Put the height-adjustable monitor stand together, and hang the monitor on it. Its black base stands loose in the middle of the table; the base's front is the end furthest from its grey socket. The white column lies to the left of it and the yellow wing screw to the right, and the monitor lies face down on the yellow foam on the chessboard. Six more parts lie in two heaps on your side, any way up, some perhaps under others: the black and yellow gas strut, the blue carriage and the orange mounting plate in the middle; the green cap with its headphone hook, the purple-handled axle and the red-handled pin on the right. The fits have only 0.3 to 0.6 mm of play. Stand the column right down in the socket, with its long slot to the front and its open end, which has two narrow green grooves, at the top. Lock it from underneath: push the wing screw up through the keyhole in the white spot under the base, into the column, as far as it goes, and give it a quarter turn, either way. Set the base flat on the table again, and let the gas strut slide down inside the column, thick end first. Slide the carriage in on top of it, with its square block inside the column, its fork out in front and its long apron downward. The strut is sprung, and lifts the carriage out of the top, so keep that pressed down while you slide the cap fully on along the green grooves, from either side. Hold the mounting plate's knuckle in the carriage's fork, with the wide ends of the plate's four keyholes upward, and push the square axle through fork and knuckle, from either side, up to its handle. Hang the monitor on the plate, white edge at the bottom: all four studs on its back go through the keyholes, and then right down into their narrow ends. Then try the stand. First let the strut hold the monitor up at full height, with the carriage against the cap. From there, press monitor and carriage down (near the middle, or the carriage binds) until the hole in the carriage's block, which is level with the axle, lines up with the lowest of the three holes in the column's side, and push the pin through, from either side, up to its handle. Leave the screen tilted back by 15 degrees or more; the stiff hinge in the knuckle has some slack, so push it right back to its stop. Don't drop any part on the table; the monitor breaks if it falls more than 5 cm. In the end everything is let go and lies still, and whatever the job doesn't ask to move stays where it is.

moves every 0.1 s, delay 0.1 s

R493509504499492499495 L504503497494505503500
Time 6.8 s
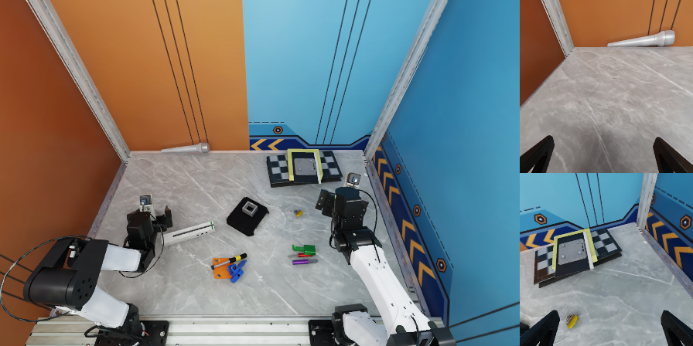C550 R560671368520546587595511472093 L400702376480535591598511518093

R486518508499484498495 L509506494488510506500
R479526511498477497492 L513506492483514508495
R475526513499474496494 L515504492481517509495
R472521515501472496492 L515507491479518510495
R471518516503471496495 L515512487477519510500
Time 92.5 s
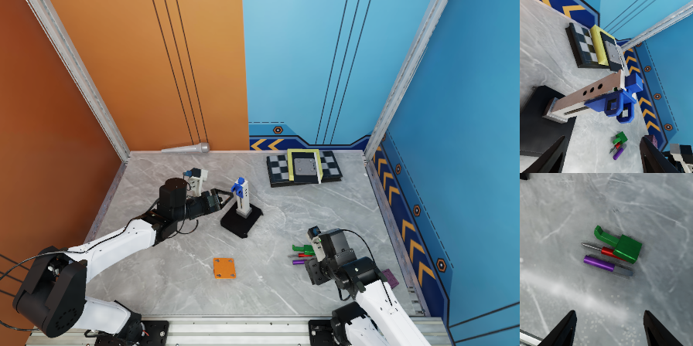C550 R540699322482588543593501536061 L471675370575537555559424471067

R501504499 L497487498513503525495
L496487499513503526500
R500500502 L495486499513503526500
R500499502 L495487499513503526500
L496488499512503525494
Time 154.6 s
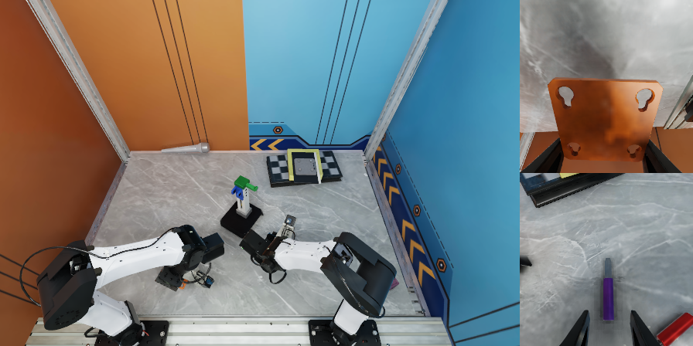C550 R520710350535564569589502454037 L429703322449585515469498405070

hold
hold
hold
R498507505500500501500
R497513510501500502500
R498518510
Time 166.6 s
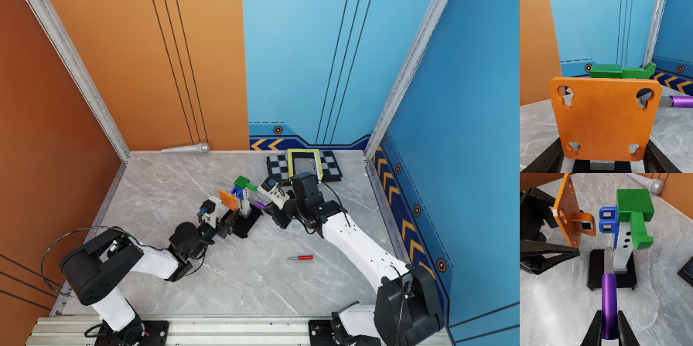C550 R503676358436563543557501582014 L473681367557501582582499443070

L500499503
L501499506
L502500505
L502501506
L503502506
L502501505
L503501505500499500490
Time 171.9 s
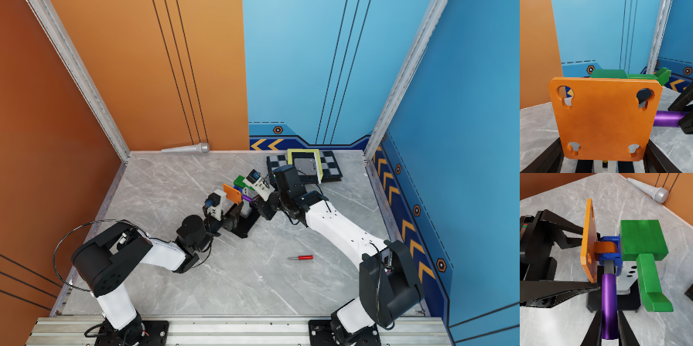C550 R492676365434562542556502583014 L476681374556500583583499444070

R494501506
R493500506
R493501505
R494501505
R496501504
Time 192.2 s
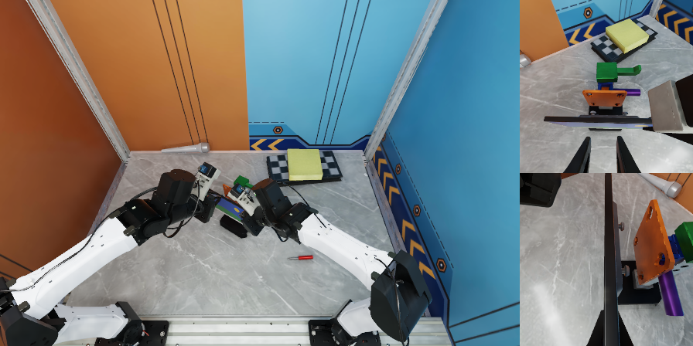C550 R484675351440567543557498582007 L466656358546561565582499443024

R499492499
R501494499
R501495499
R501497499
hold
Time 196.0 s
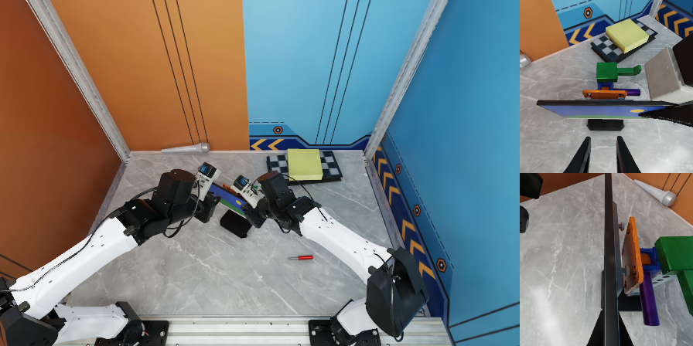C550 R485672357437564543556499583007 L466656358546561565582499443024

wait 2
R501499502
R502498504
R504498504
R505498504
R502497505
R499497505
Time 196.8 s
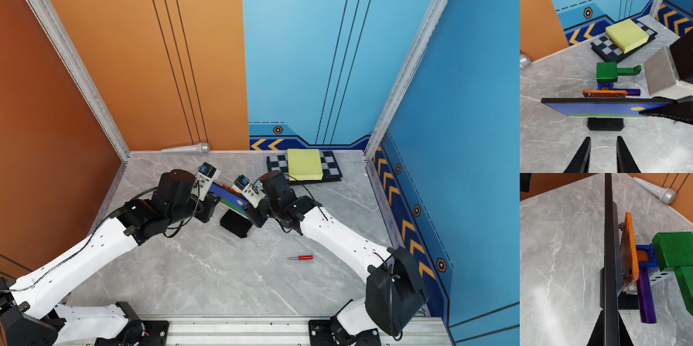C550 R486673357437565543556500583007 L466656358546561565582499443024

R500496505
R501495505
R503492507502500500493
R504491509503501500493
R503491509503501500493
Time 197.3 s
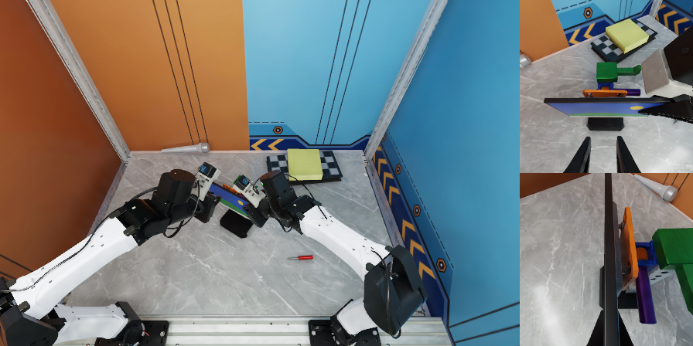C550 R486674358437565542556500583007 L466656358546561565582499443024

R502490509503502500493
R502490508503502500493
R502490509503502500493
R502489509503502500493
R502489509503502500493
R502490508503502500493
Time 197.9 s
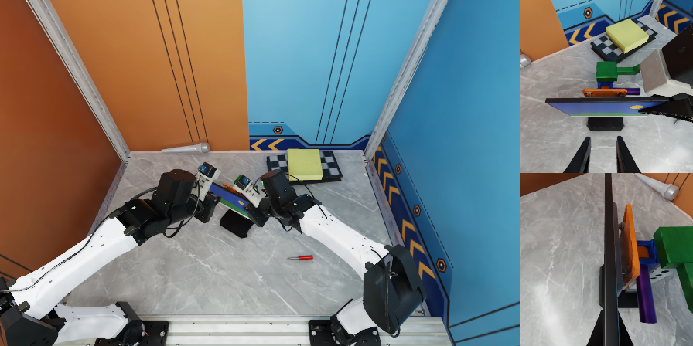C550 R487675358437566541555500583007 L466656358546561565582499443024

R501493505503502500493
R501495504
R501497504
R501497504
R501497504
R501497504
R501497504
R501497503
R501497503
R501497503
R501497503
R501497503
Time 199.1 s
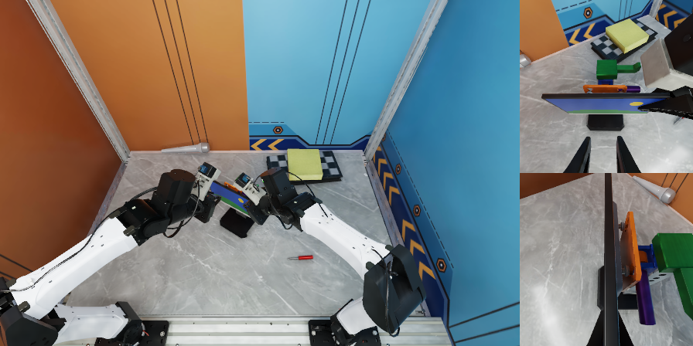C550 R487673359437565542556500583007 L466656358546561565582499443024

R501498502
R500498502
R500498501
hold
hold
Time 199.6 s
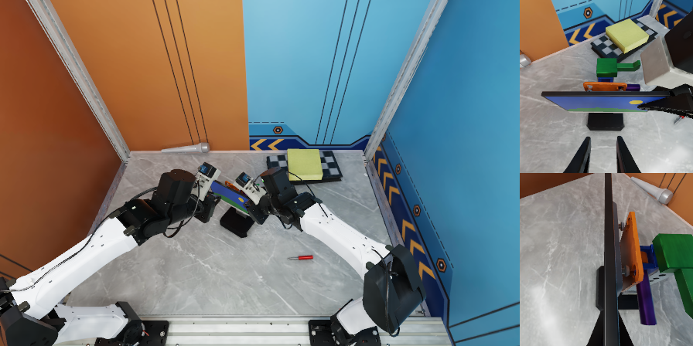C550 R487673359438565543556499583007 L466656358546561565582499443024

hold
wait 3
R497499496499499501493
R496499493
R495498491499499502493
R495498490498500503493
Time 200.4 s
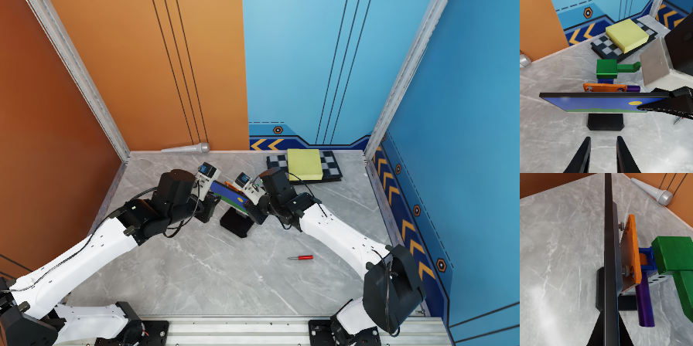C550 R486672359438565544556498583007 L466656358546561565582499443024

R493497486496499504493
R492497484496498505493
R492496483496497506493
R493497484496496505493
R493497485497496505493
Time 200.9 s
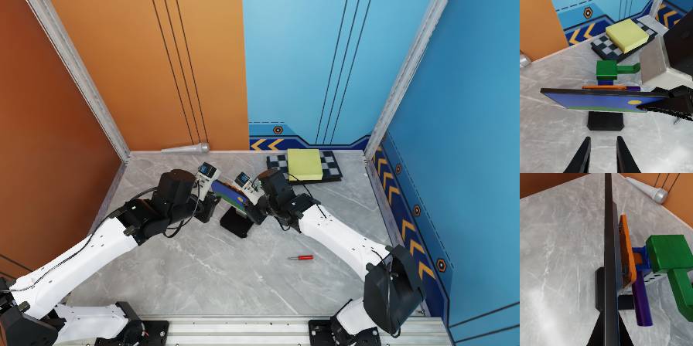C550 R486672359440565546560498580007 L466656358546561565582499443024

R493497485497495505493
R493497485497495505493
R493497485497495504493
R493497485497495504493
R493497486497495504493
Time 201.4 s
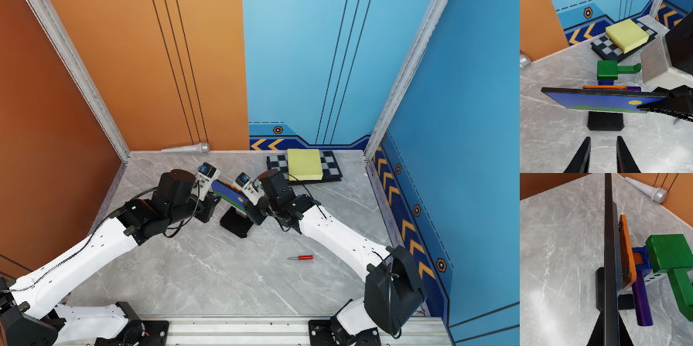C550 R486672359440565547560499580007 L466656358546561565582499443024

R494497488497495503493
R494497489498495503493
R494497491498495503493
R495497492498496502493
R495497495499497502493
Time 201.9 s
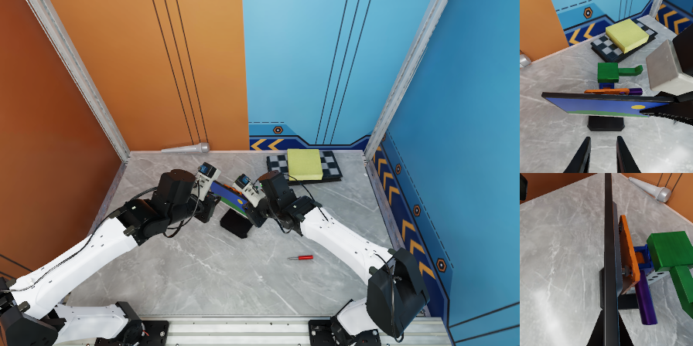C550 R486672357438564545559502580007 L466656358546561565582499443024

R496497496500497501493
R496497497
R497497498
R497497499
R498497499
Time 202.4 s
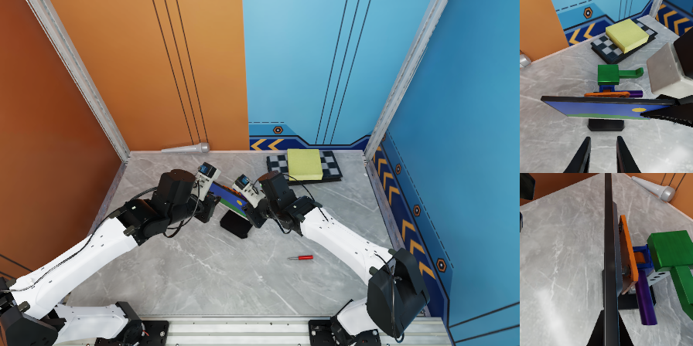C550 R485672356437565543558503581007 L466656358546561565582499443024

R498497500
R499497501
R500498503502498500493
R501497506
R502497508
R504498509
R509508512500505497493
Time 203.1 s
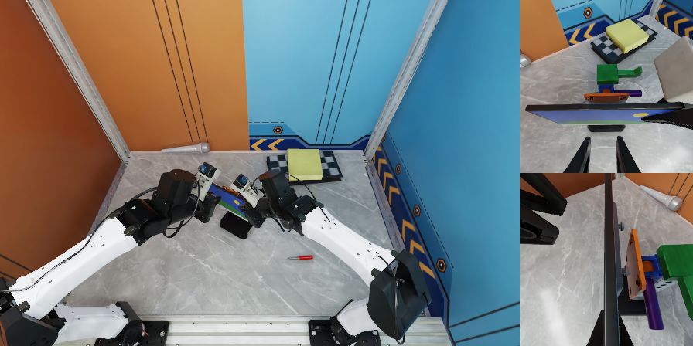C550 R484669355432562540553503584007 L466656358546561565582499443024

R512519512498507494493
R513522512497508493493
R514523513497508493493
R515523513496509493493
R513523512496508493493
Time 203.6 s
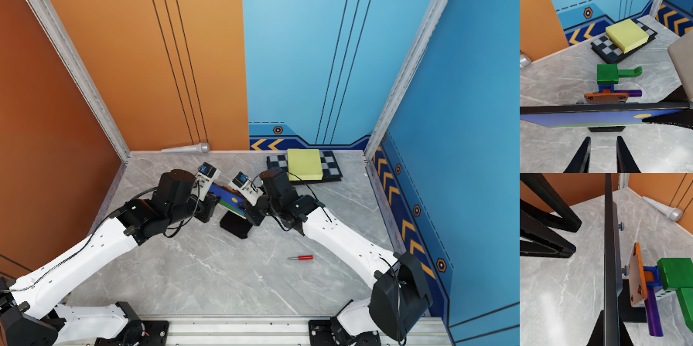C550 R482666354429558540551503586007 L466656358546561565582499443024

R512522510496507493493
R509520507496505494493
R506516502497503496493
R503510499498502497493
R502506499
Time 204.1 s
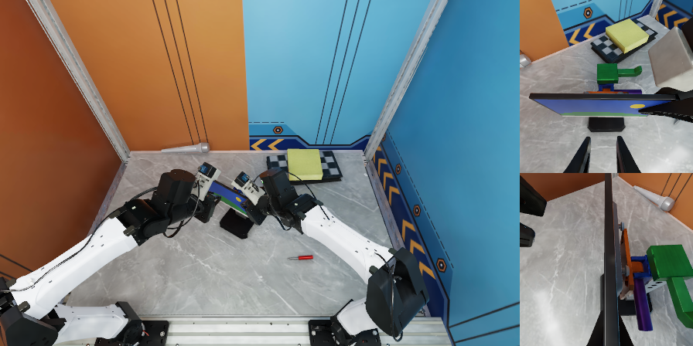C550 R485670358435562543556501583007 L466656358546561565582499443024

R501502499
hold
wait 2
R498501496
R496501493
R496500493
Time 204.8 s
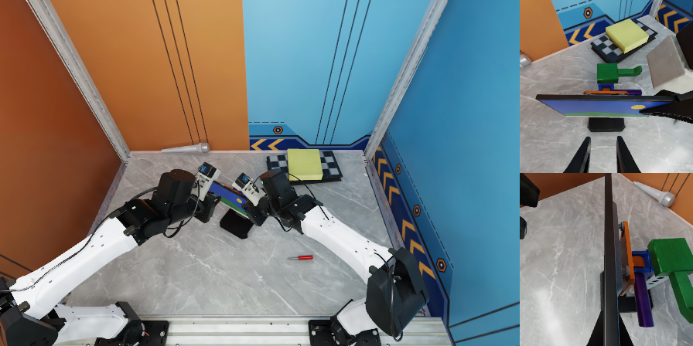C550 R485672357436564543557502582007 L466656358546561565582499443024

R496498492
R495496491501498501493
R495497489502496501493
R494495488502495501493
R495493489503495502493
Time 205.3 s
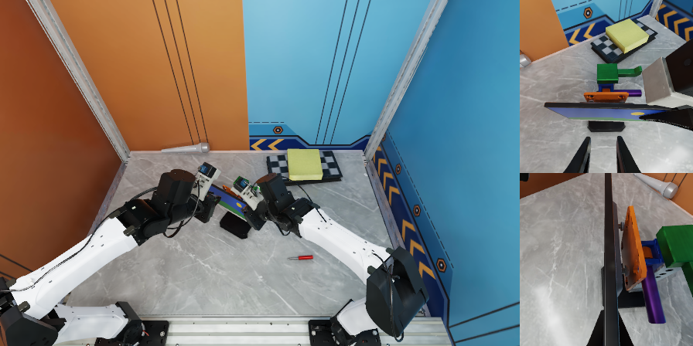C550 R485675355438566543558501582007 L466656358546561565582499443024

R495489492504496502493
R495487493504497503493
R495486495504497503493
R495486495504497503493
R496486496504497503493
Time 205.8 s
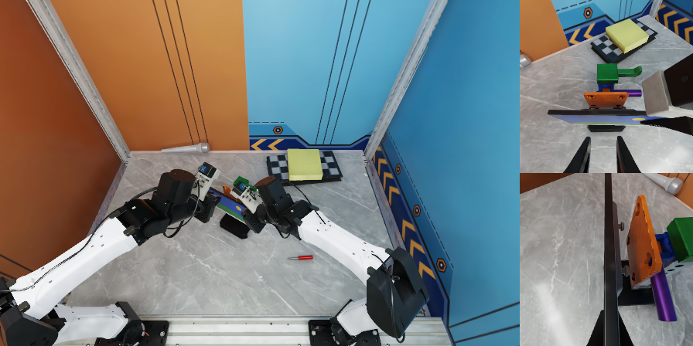C550 R485676354439567542557501582007 L466656358546561565582499443024

R496486496504497503493
R496487496503497503493
R496491498502497502493
R497496499501498502493
R497498500
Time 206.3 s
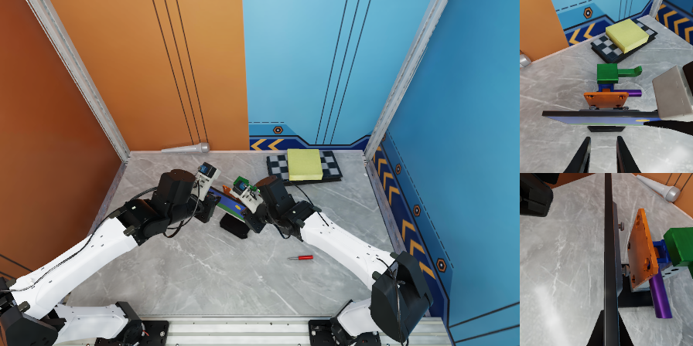C550 R485673353437565543556500583007 L466656358546561565582499443024

R497498500
hold
hold
hold
hold
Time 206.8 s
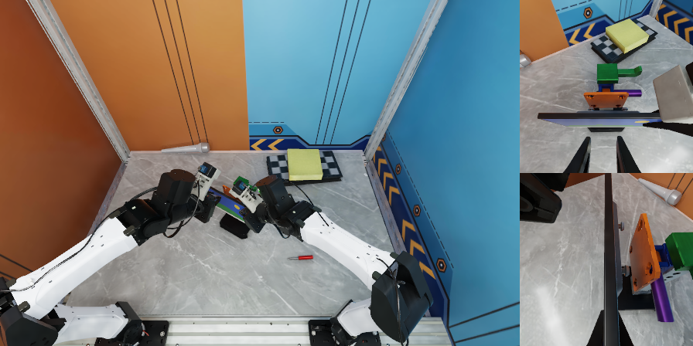C550 R484673353436564542555500584007 L466656358546561565582499443024

hold
R501501503500499499493
R503501506
R503501507
R504500509
R506500512
R506501512
R504501510
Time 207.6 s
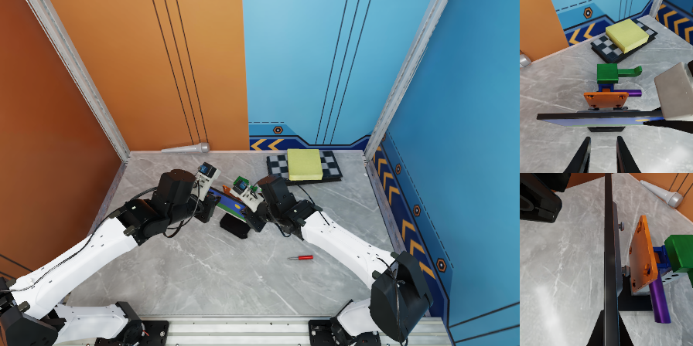C550 R485672354435563542553499585007 L466656358546561565582499443024

R502501507
R501501506
R501500506
R501501506
R502501505
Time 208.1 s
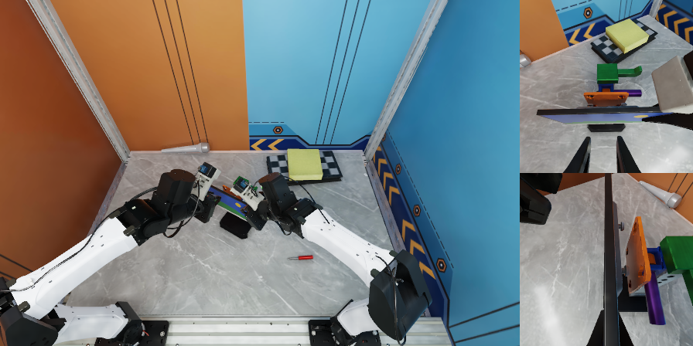C550 R485672355435563542553499585007 L466656358546561565582499443024

R502502502
R502502500
hold
hold
hold
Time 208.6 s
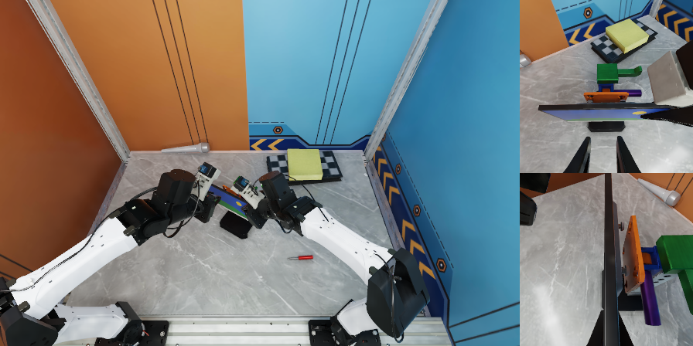C550 R485673356436564541554500584007 L466656358546561565582499443024

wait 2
R501499502
R502499504
R504499505
R505500504
R503501503
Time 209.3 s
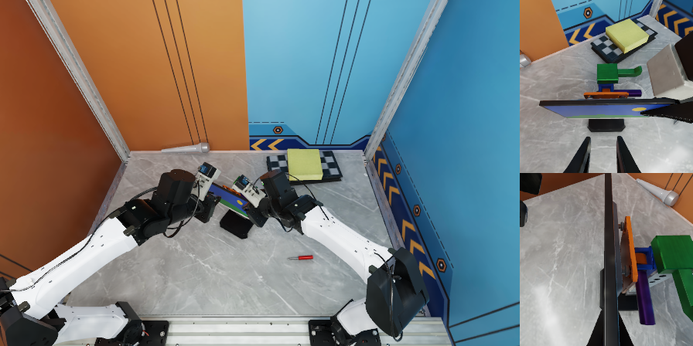C550 R486672357436564542554500584007 L466656358546561565582499443024

R500502503
R500501504
R502500503501500499493
R504499505
R505499506
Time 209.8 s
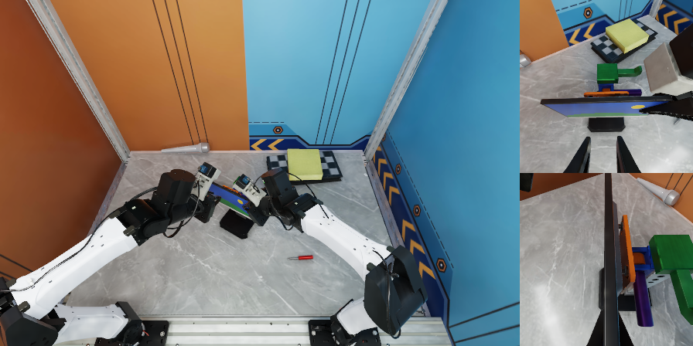C550 R486673358435564541553500585007 L466656358546561565582499443024

R505499507
R504500506
R503500504
R502500502
R501500502
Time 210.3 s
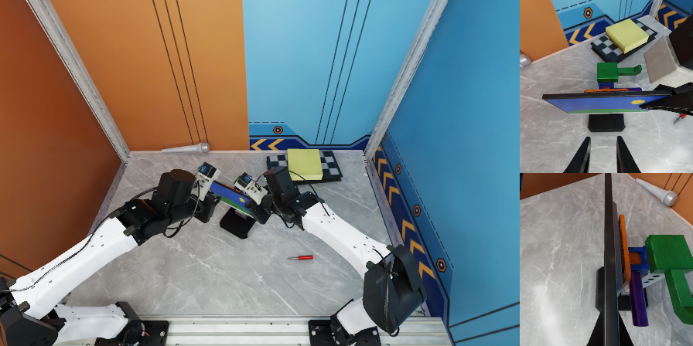C550 R488673359435564541553499585007 L466656358546561565582499443024

R501500502
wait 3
R501503502
R501505502
R501508502499501500493
R502511501
R502511501
R502511501
R502510500
R502510500
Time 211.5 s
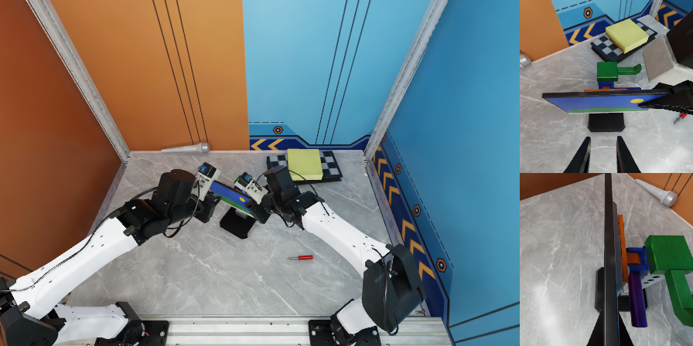C550 R488673360435564541553500585007 L466656358546561565582499443024

R502510500
R502510500
R503509500
R503508500
R502504500
R501502501
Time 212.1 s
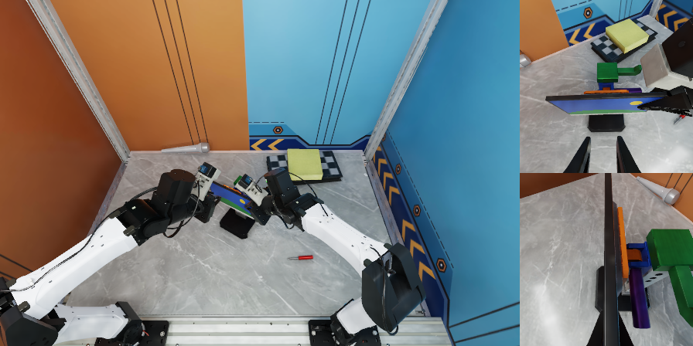C550 R488675359435564540553500585007 L466656358546561565582499443024

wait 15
R499500496492499503493
R498498492485498507493
R498496492481498510493
R498495491479498511493
R498495491479498511493
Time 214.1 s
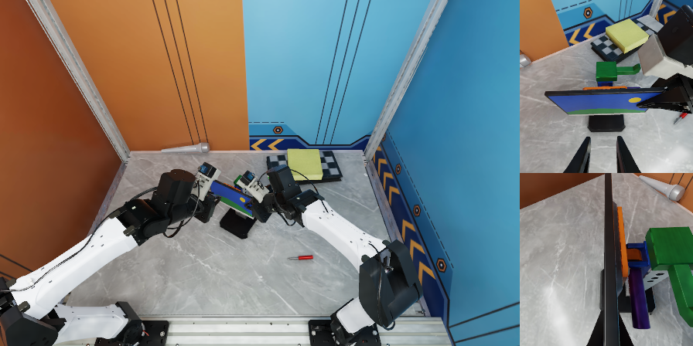C550 R488674360431563535552510585007 L466656358546561565582499443024

R498494491479498511493
R499494492478498511493
R499494492478498512493
R499493493478498512493
R499493493478498512493
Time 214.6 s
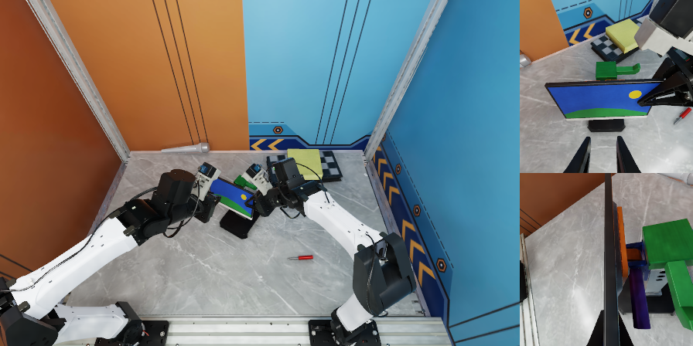C550 R488672361423560522549533580007 L466656358546561565582499443024

R499493494479499511493
R500493495479499511493
R501495497482499509493
R502496499485500507493
R501497499489500505493
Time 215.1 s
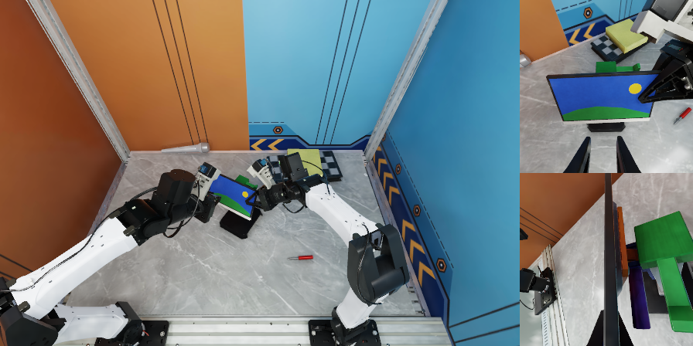C550 R489671362416554511544553572007 L466656358546561565582499443024

R501499498495500501493
R500500498501500497493
R500500497504500495493
R500501496506500494493
R500501497505501494493
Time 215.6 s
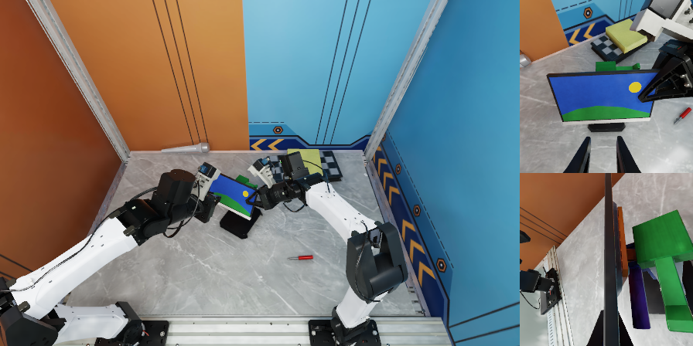C550 R489671362416553510543555571007 L466656358546561565582499443024

R501501497504501496493
R501500497502501497493
R501500496
R501500496
R501500496
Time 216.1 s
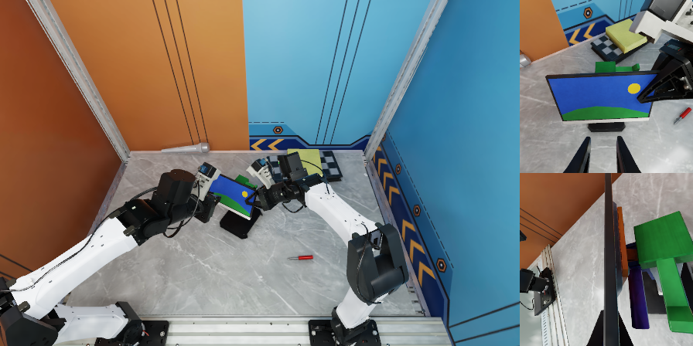C550 R488671362417555512545552573007 L466656358546561565582499443024

R502500496
R502500496
R502500497
R501500497
R501500497
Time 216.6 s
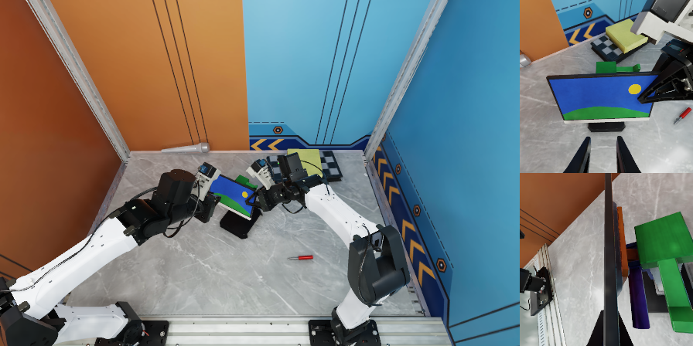C550 R488671362418556514546550573007 L466656358546561565582499443024

R500500497
R500500498
hold
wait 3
R500500497499499500518 L502500502496494496500
R500501495499498500518 L503500503492489491500
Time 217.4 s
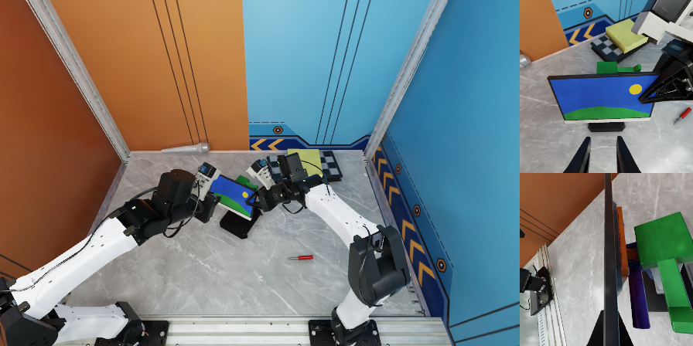C550 R489671361418556514547550573007 L466656358546561565582499443024

R511497491499497500514 L503500506488483488500
R519490487500496502500 L503500508486480487500
R527488484503495501500 L502501507485479487500
R530487482505493501500 L501503506484478486500
R527497481507487497500 L500504505483478486500
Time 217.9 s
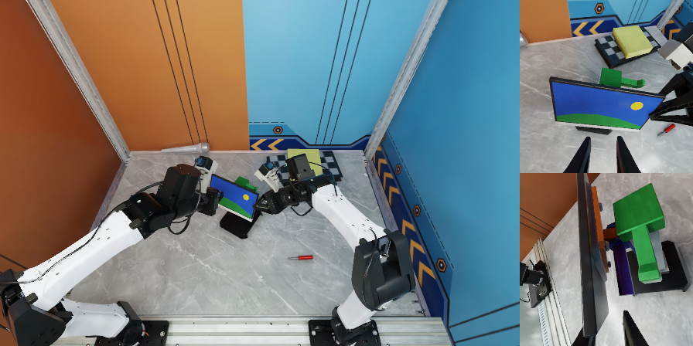C550 R497672359422562513551549570023 L468655360543563565589479460024

R526508481509482493500 L501505505483478487500
R524517481510478490500 L501505505483478487500
R524521482511476488500 L500506504483477487500
R525524486511477487505 L500506504483478488500
R526527488510477486505 L499505505484478488500
